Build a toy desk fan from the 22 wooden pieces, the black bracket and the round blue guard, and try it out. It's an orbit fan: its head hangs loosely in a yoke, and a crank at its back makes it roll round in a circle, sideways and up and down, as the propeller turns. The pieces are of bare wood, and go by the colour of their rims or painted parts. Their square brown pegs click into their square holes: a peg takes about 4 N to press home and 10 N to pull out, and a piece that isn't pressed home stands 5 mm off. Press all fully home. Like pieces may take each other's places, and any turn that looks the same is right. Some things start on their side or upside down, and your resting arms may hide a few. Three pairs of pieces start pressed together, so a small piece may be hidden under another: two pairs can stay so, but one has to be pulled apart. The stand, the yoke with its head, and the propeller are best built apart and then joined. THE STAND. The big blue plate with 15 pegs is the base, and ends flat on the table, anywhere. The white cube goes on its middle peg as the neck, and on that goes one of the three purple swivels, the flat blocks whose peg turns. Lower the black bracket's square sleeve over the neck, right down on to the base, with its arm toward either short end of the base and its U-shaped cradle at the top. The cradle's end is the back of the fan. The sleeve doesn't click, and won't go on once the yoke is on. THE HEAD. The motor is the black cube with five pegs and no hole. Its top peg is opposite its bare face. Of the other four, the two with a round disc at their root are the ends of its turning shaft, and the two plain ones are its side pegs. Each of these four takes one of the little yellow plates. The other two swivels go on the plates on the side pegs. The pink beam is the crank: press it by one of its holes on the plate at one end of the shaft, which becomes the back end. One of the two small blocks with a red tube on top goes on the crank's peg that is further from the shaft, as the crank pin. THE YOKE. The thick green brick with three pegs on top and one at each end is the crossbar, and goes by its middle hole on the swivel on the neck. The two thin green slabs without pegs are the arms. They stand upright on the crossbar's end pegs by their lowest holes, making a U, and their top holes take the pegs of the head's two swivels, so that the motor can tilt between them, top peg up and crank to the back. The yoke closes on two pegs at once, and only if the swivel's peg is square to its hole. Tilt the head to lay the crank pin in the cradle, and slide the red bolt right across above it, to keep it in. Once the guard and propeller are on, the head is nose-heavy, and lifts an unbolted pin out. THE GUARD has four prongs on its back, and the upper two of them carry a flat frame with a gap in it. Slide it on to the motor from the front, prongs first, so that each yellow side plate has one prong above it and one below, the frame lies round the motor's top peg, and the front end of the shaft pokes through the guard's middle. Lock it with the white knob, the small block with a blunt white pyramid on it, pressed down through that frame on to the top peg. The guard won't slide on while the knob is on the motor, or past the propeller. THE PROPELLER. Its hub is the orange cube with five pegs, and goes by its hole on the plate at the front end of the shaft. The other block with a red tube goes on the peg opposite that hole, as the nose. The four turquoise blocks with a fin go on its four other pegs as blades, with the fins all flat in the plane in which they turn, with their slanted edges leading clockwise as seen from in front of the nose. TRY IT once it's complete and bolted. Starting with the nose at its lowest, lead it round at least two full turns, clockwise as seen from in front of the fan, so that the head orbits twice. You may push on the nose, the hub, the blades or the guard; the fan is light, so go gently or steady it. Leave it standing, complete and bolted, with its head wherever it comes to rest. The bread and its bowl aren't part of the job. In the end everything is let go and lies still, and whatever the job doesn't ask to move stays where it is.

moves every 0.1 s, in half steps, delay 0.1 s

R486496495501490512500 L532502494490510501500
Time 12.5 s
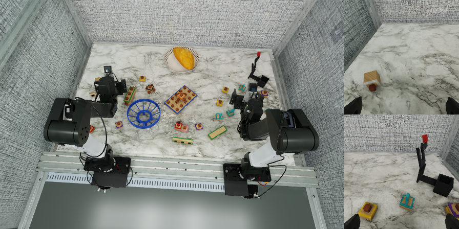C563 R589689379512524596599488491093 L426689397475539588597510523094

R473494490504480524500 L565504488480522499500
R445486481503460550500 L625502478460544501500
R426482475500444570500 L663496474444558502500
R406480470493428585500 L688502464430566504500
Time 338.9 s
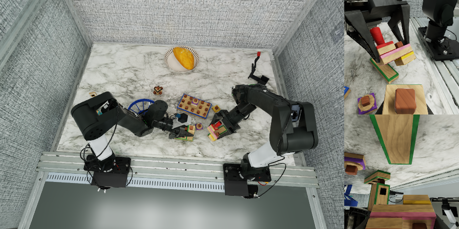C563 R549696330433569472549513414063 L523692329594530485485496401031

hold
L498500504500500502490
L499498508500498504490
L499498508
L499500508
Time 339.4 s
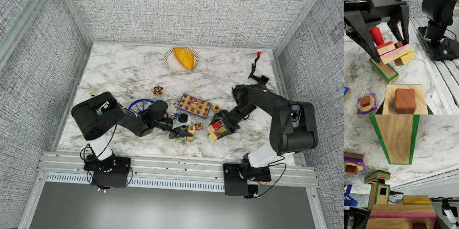C563 R549696330433569472549513414063 L523692329594530484485496401031

L496498506
L496498506
L496498506
L496498506
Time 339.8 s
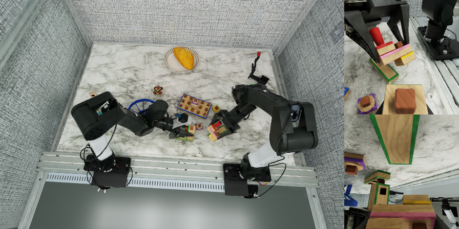C563 R549696330433569472549513414063 L523692329594530484485496401031

L496498506
L498498504
hold
hold
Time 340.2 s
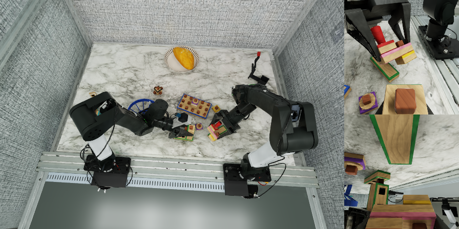C563 R549696330433569472549513414063 L522692329594531485485495401031

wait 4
L502500500
L502502500
hold
L502504500
L502506500
L502506500
L502506500
L502506500
L502506500
L502506500
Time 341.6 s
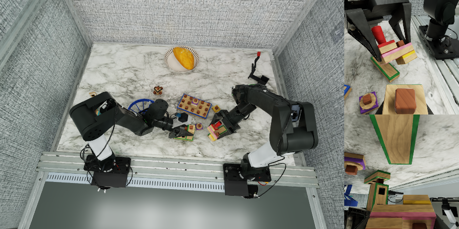C563 R549696330433569472549513414063 L523692329594531485486496401031

L500506498
L500506496
L498506496
L498506496
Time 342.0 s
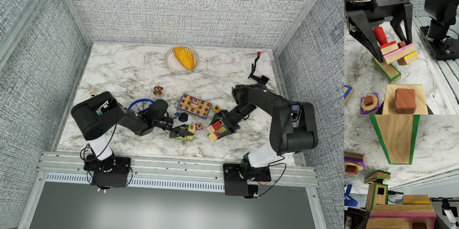C563 R549696330433569472549513414063 L523692330594531486486497401031

L497500492
L495492488
L495492488
L495494490
L495496490
L495498490
L495500490
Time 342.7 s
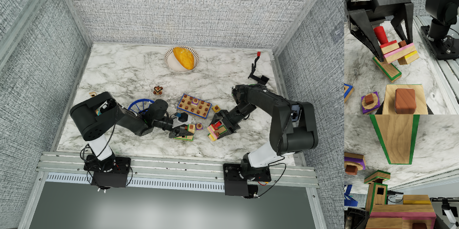C563 R549696330433569472549513414063 L523692330594531486487497401031

L495502490
L497502490
L497504492
L497504492
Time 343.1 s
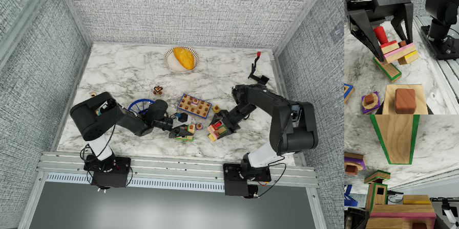C563 R549696330433569472549513414063 L523692330594531487487497401031

L497506490
L497508490
L497510492
L497508492
L497510490
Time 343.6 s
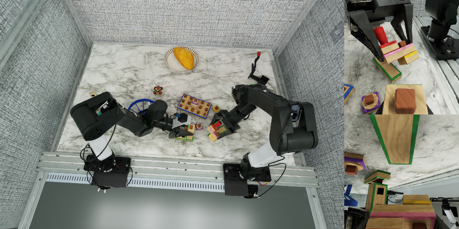C563 R549696330433569472549513414063 L523692330594530487487497401031

L497510490
L497510492
L497510492496504504490
L497510492496504504490
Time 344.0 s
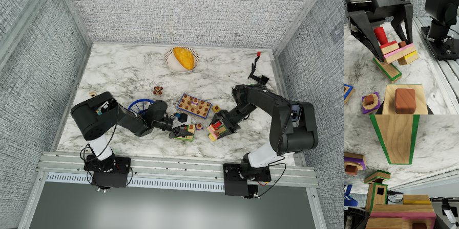C563 R549696330433569472549513414063 L523692330595530487487497401031

L497510490496504504490
L497510490496504504490
L497502488496502504490
L497496484496502504490
L497496486496502504490
L497496486
L497498488496504502490
L497500488
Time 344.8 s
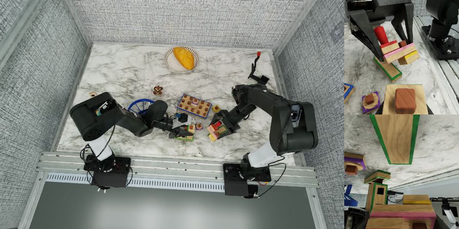C563 R549696330433569472549513414063 L523692330594531488488497401031

L497502488496504502490
L497504488
L497506486496504502490
L497506488
L497508488
L497508486
L497510486496504502490
L497512486496504502490
L497512486496504502490
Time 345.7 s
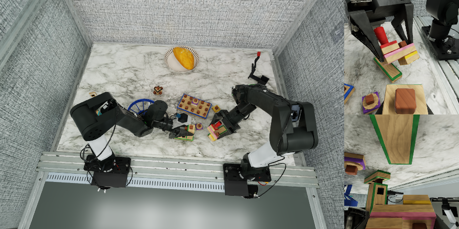C563 R549696330433569472549513414063 L523692330595530488488498401031

L497512486496504502490
L495512486494504504490
L495512486494504504490
L495512486494504504490
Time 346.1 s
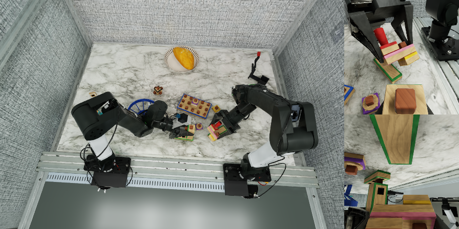C563 R549696330433569472549513414063 L523692330595530488488498401031

L495512488494504504490
L495512488496504504490
L495510488496504504490
L495504486496504504490
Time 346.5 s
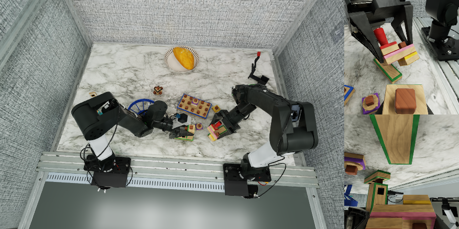C563 R549696330433569472549513414063 L523692329595529488488498401031

L493496482496504504490
L493498484496504504490
L493498486496502504490
L495500492
L495502492
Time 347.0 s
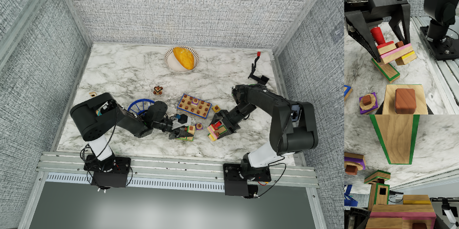C563 R549696330433569472549513414063 L523692328594530487487498401031

L495504492
L495504492
L495506492
L495508492
L495508492
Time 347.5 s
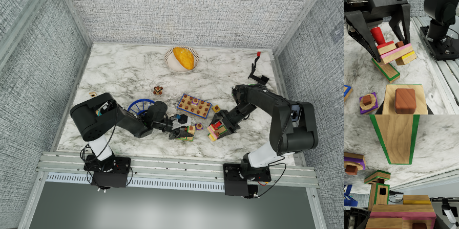C563 R549696330433569472549513414063 L522692328595530487487498401031

L495510492
L495512492
L497514492496502502490
L497514492494502504490
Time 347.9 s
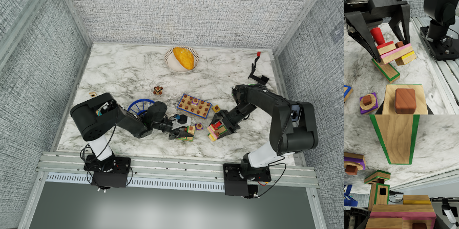C563 R549696330433569472549513414063 L522692328595529488487499401031

L497514492494502504490
L495514492494502506490
L495514492494502506490
L495514492494502506490
L495514492494502506490
L495514492494502506490
L495514492494502506490
L498514500494502504490
L501514510494502504490
L501518508494502504490
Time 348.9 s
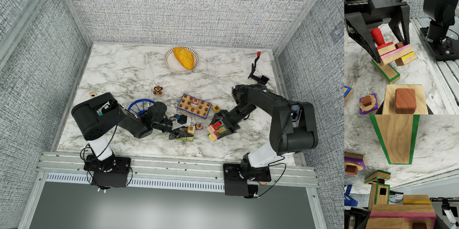C563 R549696330433569472549513414063 L523692328595528487487499401031

L500522504494502504490
L490536503493498510490
L486552499489498517490
L467588490478494535490
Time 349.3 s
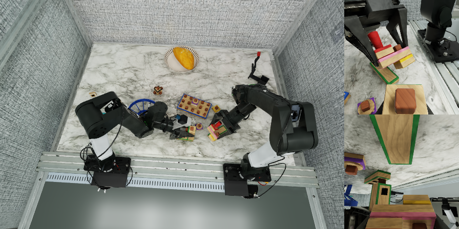C563 R549696330433569472549513414063 L524692328595526484484499401031

L451624481469492552490
L443636480466490558490
L436646476464490562490
L438644476464490560490
L438640476466490560490
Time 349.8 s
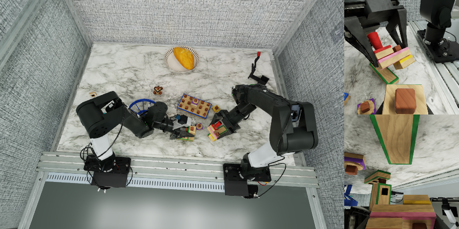C563 R549696330433569472549513414063 L524692328595526484484499401031

L440636478466490558490
L440636478466490558490
L465584490478494535490
L488530505491496515490
L488534503491496515490
L484544503489496519490
L484544503489496519490
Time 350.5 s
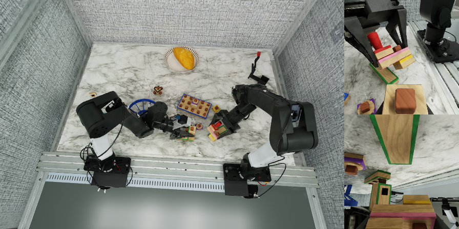C563 R549696330433569472549513414063 L524692328595526484484499401031

L484544501489496519490
L484544501489496519490
L484544501489496519490
L484544501489496519490
L484544503489496519490
L486526503491496515490
L488508505491496513490
L490500507493496512490
L492494506495496510490
L494494506496498506490
L496494506
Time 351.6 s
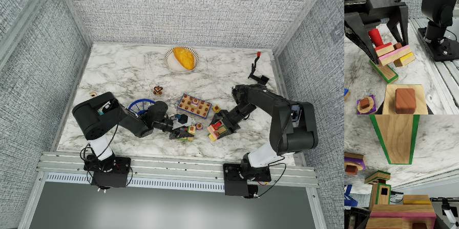C563 R549696330433569472549513414063 L523692328594529485485497401031

L497492508
L497492508
L496492506
L496492506
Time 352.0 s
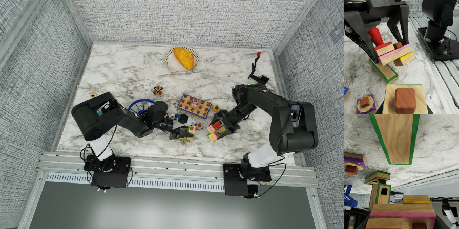C563 R549696330433569472549513414063 L523692328594530485485496401031

L498492506
L498492506
L498492506
L500492504
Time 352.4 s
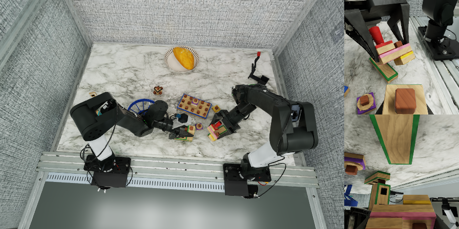C563 R549696330433569472549513414063 L522692328594531485486495401031

L502492504
L502494504
L504492504
L502482502
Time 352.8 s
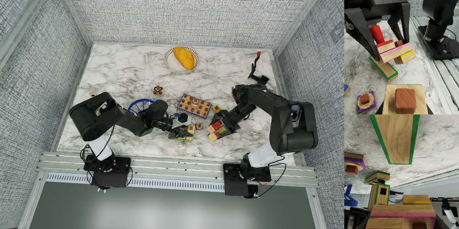C563 R549696330433569472549513414063 L522692329594531484486494401031

L502470504
L502470504
L506468504504500496490
L512472505507500492490
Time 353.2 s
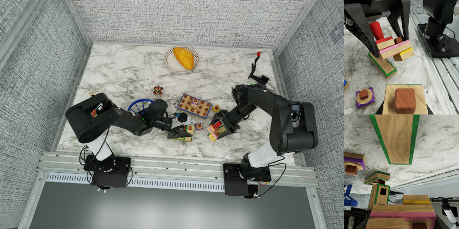C563 R549696330433569472549513414063 L521692328592535484486491401031

L514476507507500490490
L514474507507500488490
L514474507509500487490
L514474507509500487490
L514474507509500487490
L514474507509500487490
L514474507507500488490
L514474507507500488490
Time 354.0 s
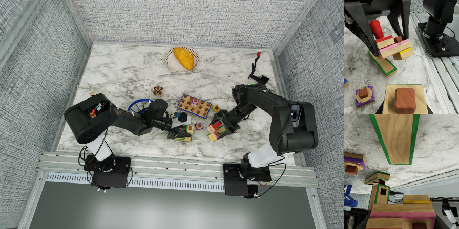C563 R549696330433569472549513414063 L521692328592535485487491401031

L512474505507502490490
L512476503507502490490
L510480501505502492490
L506486500504502494490
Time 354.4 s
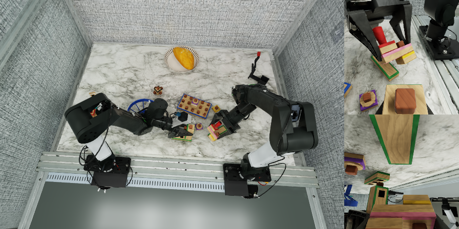C563 R549696330433569472549513414063 L522690329594532486487495401031

L502494498
hold
hold
hold
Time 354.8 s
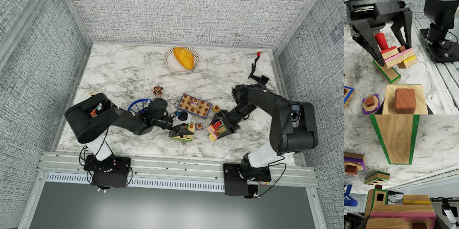C563 R549696330433569472549513414063 L522689330594530486487496401031

L502504494
L503506492
L503510492
L502514494
L500512498
L498512500
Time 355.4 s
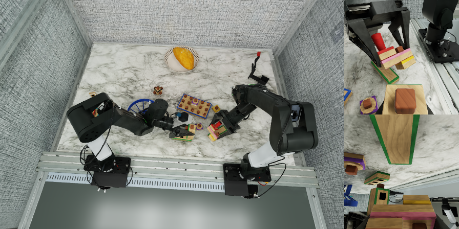C563 R549696330433569472549513414063 L523690329594530485486496401031

L498510500
L496512498
L496510498
L496510498
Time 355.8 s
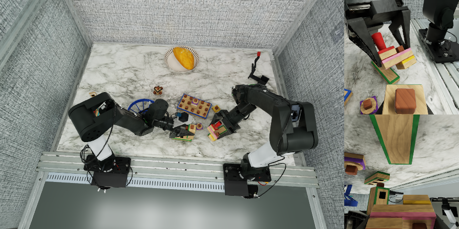C563 R550696330433569472549513414063 L523690329594530485486497401031

L496510498
L496512498
L496510498
L496510498
L496508496
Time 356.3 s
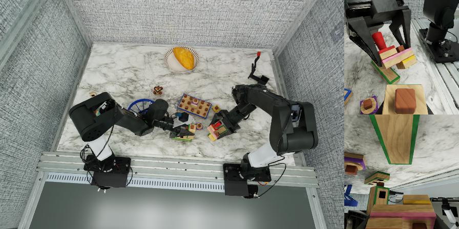C563 R550696330433569472549513414063 L523691329594530485486496401031

L496506496
L498504498
hold
hold
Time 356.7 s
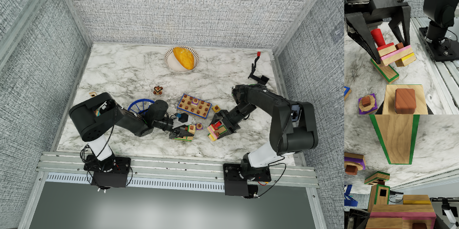C563 R550696330433569472549513414063 L523691329594531486486495401031

hold
L498500504
L497500508
L497502508
L498502504
L498504504
L498502506
L498502506
L498504506
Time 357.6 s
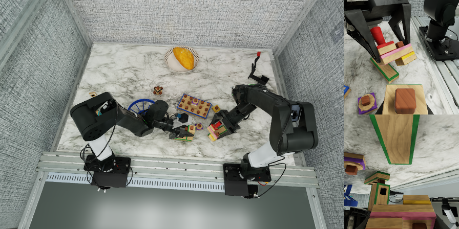C563 R550696330433569472549513414063 L523692329594531486486495401031

L498506506
L496508504
L496508504
L496508504
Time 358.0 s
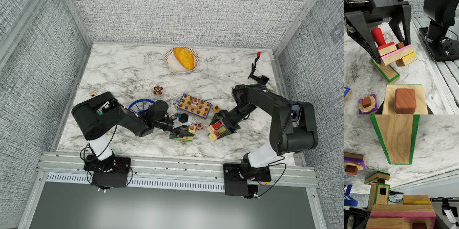C563 R550696330433569472549513414063 L523692329594530485486496401031

L494508504
L494508504
L494508504
L494506504
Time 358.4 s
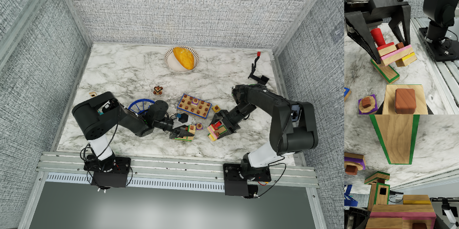C563 R550696330433569472549513414063 L523692329594529485485496401031

L496508504
L498508502
L498508500
L498506500
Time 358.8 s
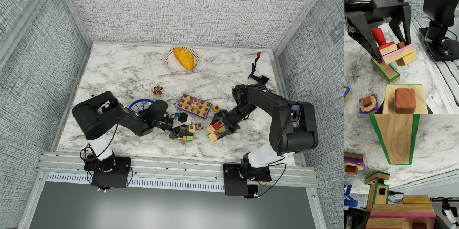C563 R550696330433569472549513414063 L523692329594529485485496401031

L498506500
L498506500
L498506502
L498506502
L498506502
L498506502
L500506502
L498506500
L498506500
L498504500
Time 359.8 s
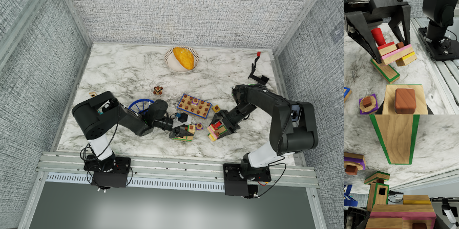C563 R550696330433569472549513414063 L523692329594529484485496401031

L500504500
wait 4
L498500500
L496498500
L496498498
L494498498
L492500499
L492500499
L492502499
L492504497
L492508497
L492510497
L492510497
L492510497
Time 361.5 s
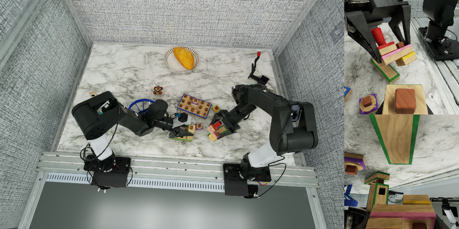C563 R550696330433569472549513414063 L523692329594529484485496401031

L492510497
L492510497
L492510497
L494508498
